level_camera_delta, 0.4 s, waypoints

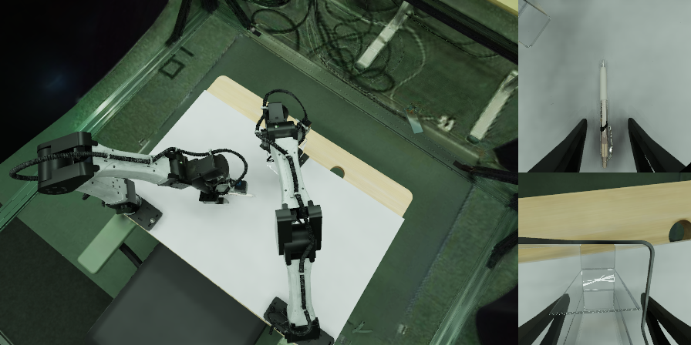R 88 947 349, 21 97 14, 74 -7 -67, 94. L -100 976 234, 47 88 -7, -14 -1 -99, 55. Camera 996, 0 96 29, 100 0 0

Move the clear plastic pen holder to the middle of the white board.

R498484508510498501500 L504506502500498498499
